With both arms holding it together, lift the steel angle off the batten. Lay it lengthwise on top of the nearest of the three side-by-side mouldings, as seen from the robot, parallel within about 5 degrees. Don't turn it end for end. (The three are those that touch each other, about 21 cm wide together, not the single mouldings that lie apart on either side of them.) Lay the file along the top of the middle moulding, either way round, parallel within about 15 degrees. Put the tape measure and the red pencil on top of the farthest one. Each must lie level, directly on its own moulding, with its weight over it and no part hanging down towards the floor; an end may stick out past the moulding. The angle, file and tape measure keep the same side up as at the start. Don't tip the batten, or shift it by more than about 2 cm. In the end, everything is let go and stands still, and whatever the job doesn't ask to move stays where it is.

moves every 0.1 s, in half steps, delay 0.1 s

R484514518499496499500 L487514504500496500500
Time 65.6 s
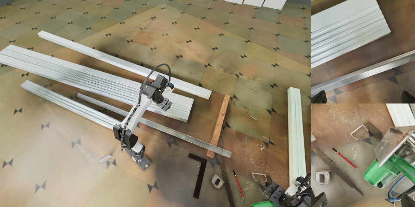C554 R637704276532591527572496430093 L515705400532587538574502433093

R467528538497494500500 L474528507499492501500
R453540552492482497500 L463540510497482503500
R450536554490478493500 L457538512499472501500
R461528544491480490500 L463530513501470501500
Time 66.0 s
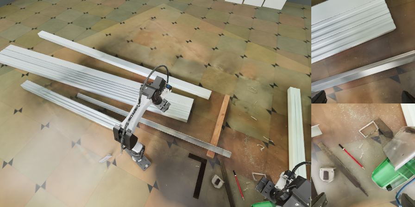C554 R631710283528592527578495438093 L511711400529589536577501437093

R463528542489474485500 L460528515500460500500
R464530544487468482500 L457530518499450501500
R460534548485460481500 L451534518497442503500
R461534549484456480500 L450538516497440503500
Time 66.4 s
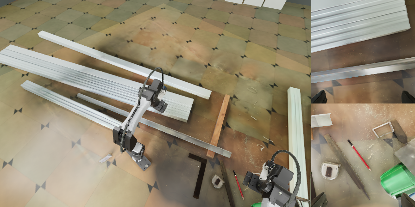C554 R623716291527593526587488453093 L506717402521590538587501451093

R462536551484456477500 L448538518497438503500
R462538554484454477500 L445536518497436503500
R464544555484452477492 L445536518496436501495
R464544555485452475492 L447538516496436501495
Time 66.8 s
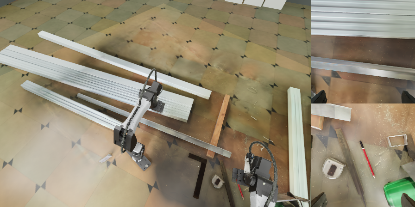C554 R615722299529592526595477478092 L499724404508592539597501477092

R464544558487452474490 L447542516494436503493
R462542559490452471494 L448546515493436501500
R463540561491452470492 L447548516493436501494
R463540561494452470495 L446548515493436501500
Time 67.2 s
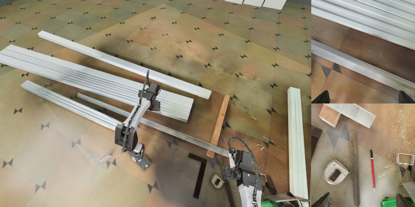C554 R607730308531591528594466505080 L492730406497593536600501506085

R465540562494450470492 L447546513493438501494
R463540564497450470494 L449546512492438500500
R462540565498450469492 L447546511492438500494
R459540565501450469495 L449546509492438500500
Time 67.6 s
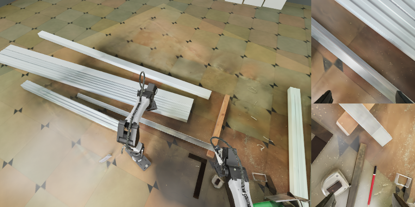C554 R599737317534588534585456530071 L485737408489595530594500535078

R459538568504450469492 L447548508492438500494
R459538568507450469494 L449548506492438500500
R459538570508448471495 L447548505490438498500
R457536572511448471500 L449550503490438498500
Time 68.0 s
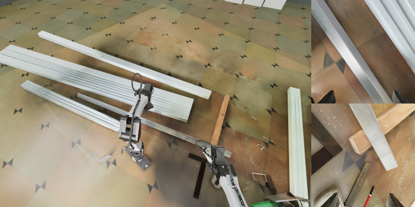C554 R591745325534583544568446550062 L478745411484596522580500560072

R457536575514448471500 L450550502492438497500
R457534577515448472500 L452552501492440497500
R460532578515452475500 L457550501493446495500
R466526575516460479500 L463546498493454495500
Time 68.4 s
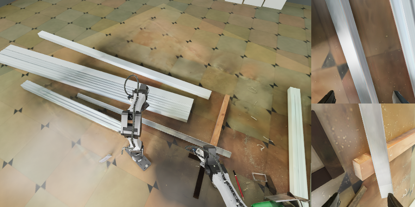C554 R585752335531578555547437562061 L471752413481597514559500581072

R469520567515466484500 L472540496493462495500
R471516554512472489500 L478534493493470495500
R477512540509478492500 L485528492494478497500
R482512533506484495500 L488526490493484498500
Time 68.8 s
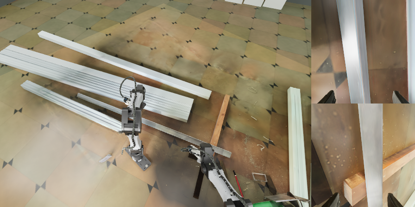C554 R582756343528572564532431564061 L466757414480598510544499590072

R483510529504488496500 L489522488493490498500
R485512525501492499500 L491522487492492500500
R485508525503494500500 L489522485492494500500
R485502528503494500500 L489522485492494500500
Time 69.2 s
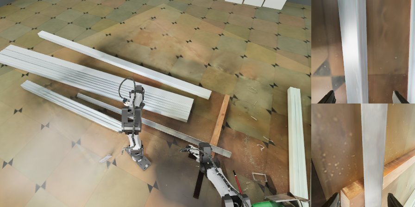C554 R581759346527571565528430565061 L465759415480598510541498591072

R486498532506494500500 L489522485492494500500
R484496533506494500500 L489520485492496500500
R485496525504496502500 L494518484490496498500
R488494519 L495514483490496498500
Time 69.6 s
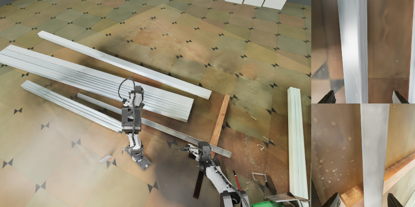C554 R580761348527571566527429565061 L464761416480598510539498592072

R488492516 L495512483490498498500
R489492515 L497510481492498500500
R490494512 L497510481492498500500
R490494512 L498510483492498500500
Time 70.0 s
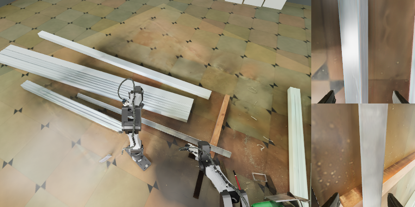C554 R580760349526570566527429565061 L463761415481598510539498592072

R491496511 L498506486492498500500
R494496508 L499504487494500500500
R497498503 L499502490
L500498494
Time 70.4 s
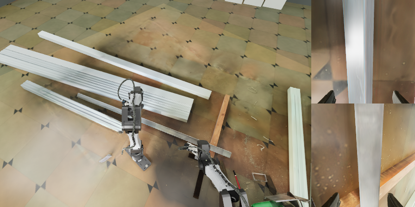C554 R579760351525570567527429565061 L463763414481598507538501592072

hold
hold
hold
L500496503
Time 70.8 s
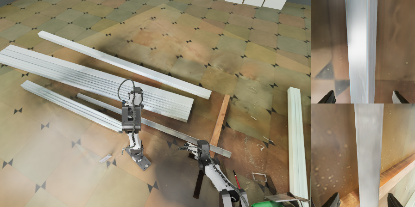C554 R579760351525570567526429565061 L463763413481598506538502592072

L500496503
L500496503
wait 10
R505510514 L496516501
R511518530500498500500 L491534502
R514526542 L489548502
R515528549 L489556502
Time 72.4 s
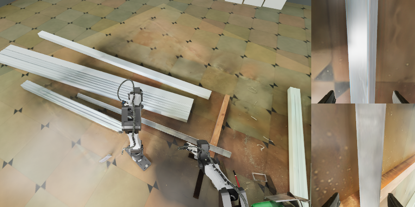C554 R578762352524570567526429566061 L462764413481598506538501592072

R518520543 L493554507
R517514539 L494552508
R511508530 L497544508
R510506526 L498536507
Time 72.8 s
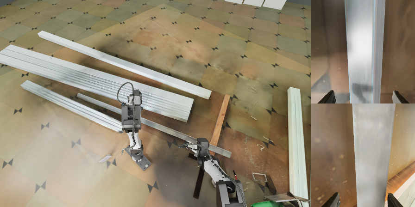C554 R580766357524571566525429566061 L461770413481598507538501592072

R510502520 L498530504
R511502517 L499526501
R511500515 L499524499
R511500512 L500522497
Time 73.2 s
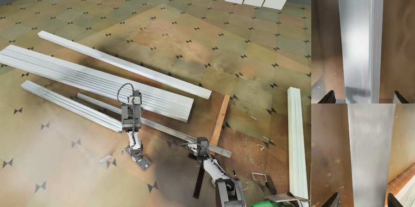C554 R580767359524570567525429566061 L461771414481598508538500592072

R511500512503502500460 L502522496494498500460
R511500509503502500460 L502518496494498500460
R508502506500502500460 L501510499497498500460
R507508499497502500465 L501506501500500500460
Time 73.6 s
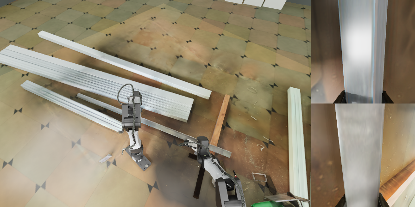C554 R580766360524569569525427564036 L460773414481598507538501592043

R507508499497502500465 L501506501500500500460
R507508499497502500465 L500506500500500500460
R507494499 L501490499
R506480497 L501474499
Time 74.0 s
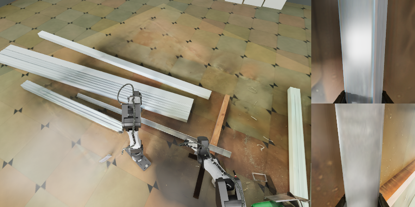C554 R580766361524569569525427564036 L460773414481598507538501592043

R504460496497502503490 L501446499500500503490
R503444494500502506490 L503418503
R503438494503502506490 L504408507506502503490
R503436492504502504490 L504408504506502503490
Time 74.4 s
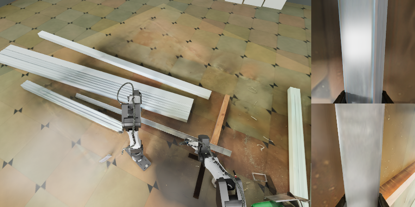C554 R580764362522571567525429566036 L460770413479598504537504593043

R503448489 L503428500507500502490
R503460489 L503444503507500502490
R503468489 L503456503507502502490
R505468490 L503458506508502503490
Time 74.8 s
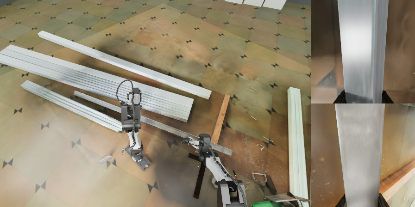C554 R580761362521571568526429566036 L460766413479598503536505593043

R503468492 L502458509508502503490
R503470494 L502458511510502502490
R501474499506504500490 L502460514511502503490
R503486500 L499474514510500502490
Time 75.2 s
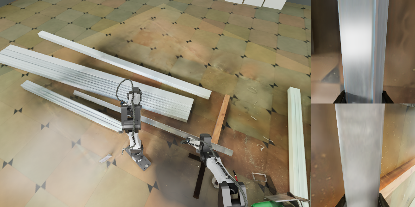C554 R581758360521571568526429566036 L460763412479598503537505593043

R503496500 L501488513507500502490
L500498511
L500500511
R501504499 L500500508
L500500508
R500504500 L498500507
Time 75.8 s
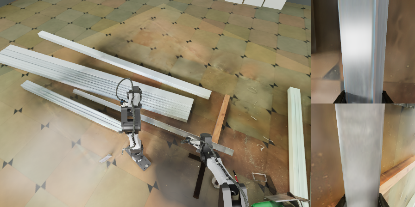C554 R581756361521570568526428565036 L460760412479598505537503593043

R500504500 L497500506
R499504499 L497500506
R499504499 L496500504
R499504499 L496500504
R500504500 L497500503
R501504499
R501504499
R501504499
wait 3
R505502514 L502498514
R510500529 L506496527
R518496555500498500490 L511494547
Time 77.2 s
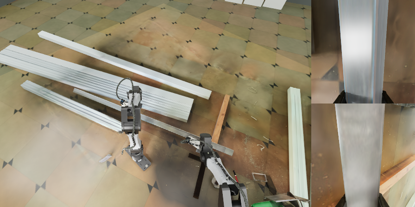C554 R581756361522569569527428564036 L460760414479597506537502593043

R524496573 L516498559500496500490
R530498583496494501490 L520504560497494500490
R533500584494494500490 L520506557494494500490
R533502584493492501490 L520506555492494500490
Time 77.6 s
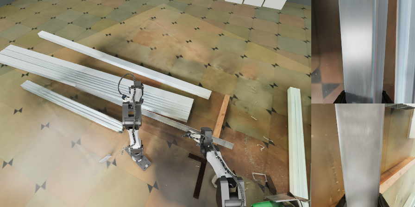C554 R583755372522568570526427563036 L463758425478597509537499593043

R533504584493492501490 L519508553492494500490
R531508575493492501490 L518510543490494498490
R530514571493492501490 L517514542490494498490
R528516566491494502490 L517516539489494500490
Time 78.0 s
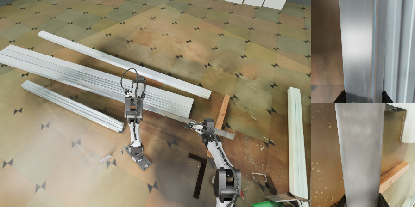C554 R587753387521567571524426563036 L466757436478597510535498594043

R525518548491494502490 L513518523489494500490
R522522539491494502490 L513522518489496500490
R521526532491496502490 L512522510486496499490
R520524536493496504490 L512522516489496500490
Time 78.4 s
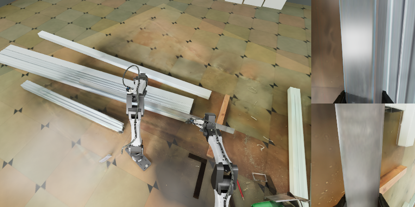C554 R590753396520568571523426564036 L468758444478597510533498594043

R518526532493496504490 L511522512489496500490
R515524516491496502490 L509522498487496498490
R512528508491496502490 L507524493487498498490
R511530503493498504490 L506528492487498498490
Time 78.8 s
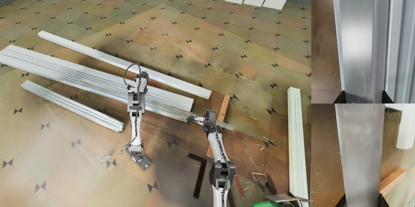C554 R591755402519568571522427564036 L469759448478597509532498595043

R513534505494498503490 L507532493489498500490
R512538508494498503490 L507534496490498498490
R512536510494496503490 L507534496490498498490
R511530509 L506528495492498497490
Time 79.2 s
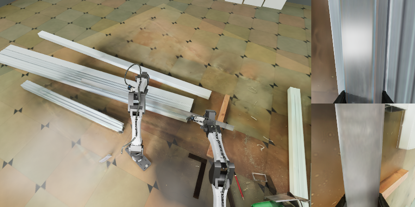C554 R592757402519569570523427565036 L469761449477597508533500595043

R511526503 L506524492492498497490
R510524499 L505522490492498497490
R510522499 L506520489492498497490
R510522499 L506520489492498497490
R511522500 L506520489492498497490
R510522499 L506520489492498497490
R510522499 L505520490492498497490
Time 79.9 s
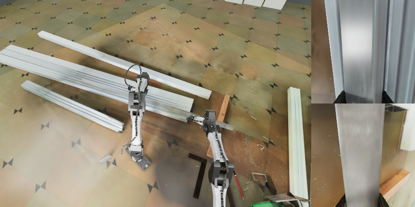C554 R592758403519569570523428565036 L469762450477597508532500595043

R508520500 L503516489492498497490
R507512502 L503508489494498497490
R504504502 L503500492
L502500493
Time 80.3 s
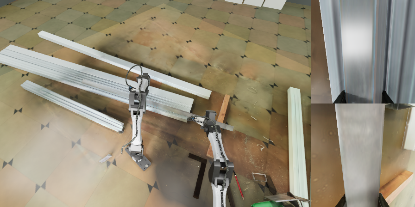C554 R593761403518570569523429566036 L470764450477597507532501595043

L502502493
L502500493
L502500493
L500500494
L500500494
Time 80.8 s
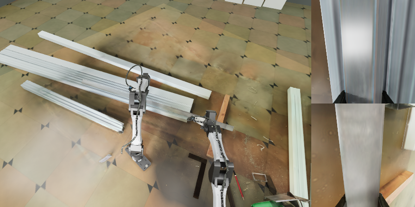C554 R593761403518570569523429566036 L470764449477597506532501595043

L500500494
L499500496
L499500496
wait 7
R496498493 L496498490
R493496487 L494496484
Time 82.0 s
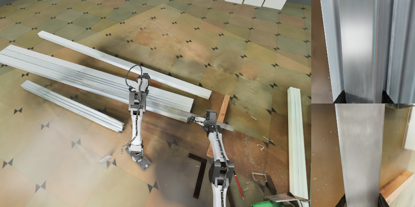C554 R593761403518570569523429566036 L471764449478597506532502595043

R493496487500500500514 L495496486499500501514
R492488488499500499512 L496496490499502501512
R495480491500502497539 L499494496500502500525
R487468498504500496528 L500496497500504503514
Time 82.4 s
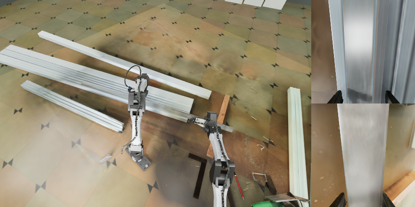C554 R595764401517572567525431568053 L470764448480598505530501595057

R475450496507498496516 L503468497500504506508
R465436491509496498500 L503440497501504507500
R468414480509496498500 L513402485501506507500
R466394474511496498500 L525376471501506507500
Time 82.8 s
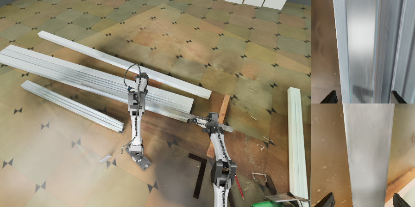C554 R597763399519574565525432569074 L470760447481598504530501595067

R470398470510496499500 L539396445500510508500
R476412471507498499500 L554430426497514508500
R480430472 L559464416494516508500
R489452467500502500500 L556492419494518511500
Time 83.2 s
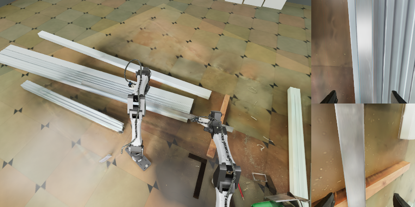C554 R597750394519571567525430567074 L475744441482598509535498594067

R497460462497506500500 L553504427497520511500
R502458463497508500500 L554508432500524511500
R509458459496512501500 L553506440505528512500
R516460458494516503500 L553506446508530512500
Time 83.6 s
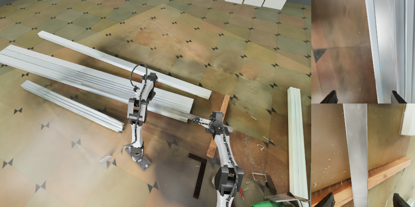C554 R597746389520574564527433569074 L485743426482598506546503589067

R519466453493520504500 L552508447511532512500
R520474451491520502500 L552510450511532512500
R519476450490520504500 L553510448511534512500
R516478450490520504500 L553508451511534512500
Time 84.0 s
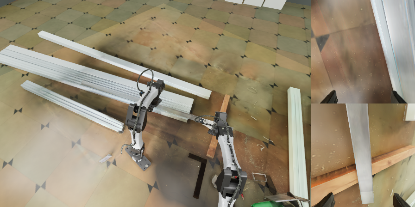C554 R602744383525578558534437570074 L494744415483598511560502580067

R518482448491522505500 L552510450511534512500
R519480450491522505500 L550510448511532512500
R519480450491522505500 L550510448511532512500
R518482451491520505505 L552510447512532510505
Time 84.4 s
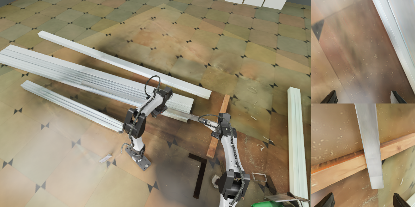C554 R607743376528582550543443570074 L504745404484597515574502567067

R518482451491520505505 L552510447514530509505
R516480450493520504500 L550512446514528509500
R516480450491520505500 L552510447512526508500
R518482448491520505500 L552512447512526508500
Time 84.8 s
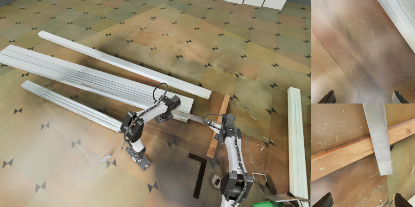C554 R612743369531586541552449568078 L513746392486597520585501552072

R516484450491520505500 L552512447514526506500
R518484451493520507505 L553512446514526506500
R516482450493520507505 L553510446515526505500
R516482450493520507500 L555510447515526505500
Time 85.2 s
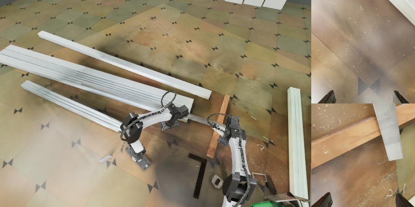C554 R617743362531589533561455565081 L523747381489597524593501536072

R515484448491520508500 L553512446515526505506
R513486450493520510500 L555514447515526505506
R513486450493520510500 L557516447515526505500
R512484451495520510505 L560518447515526505500
